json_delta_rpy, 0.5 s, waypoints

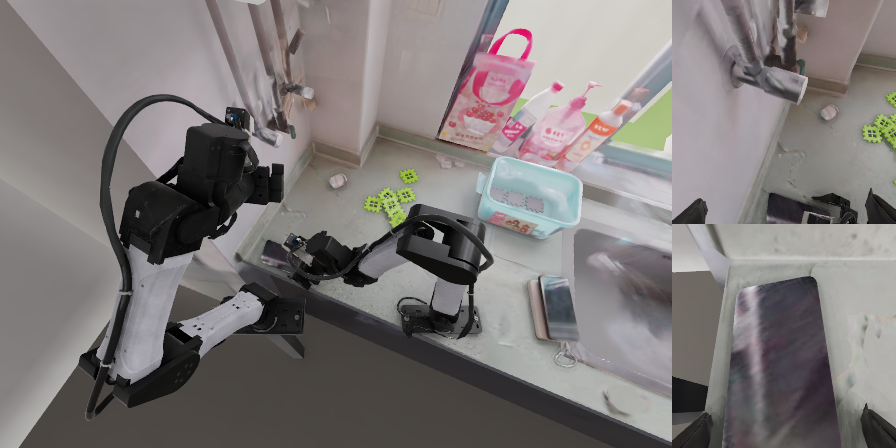R 155 147 15, 31 70 -64, 91 -41 0, 90. L 191 193 377, 81 -5 -59, -10 -99 -4, 92. Camera -175 29 828, 49 2 -87, 1 -100 -1

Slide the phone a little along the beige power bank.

{"right": {"position": {"x": 30.4, "y": -103.7, "z": 91.3}, "rotation": {"roll": -2.3, "pitch": 1.5, "yaw": -24.5}, "grip": 0.92}, "left": {"position": {"x": 0.0, "y": 0.0, "z": -0.2}}}
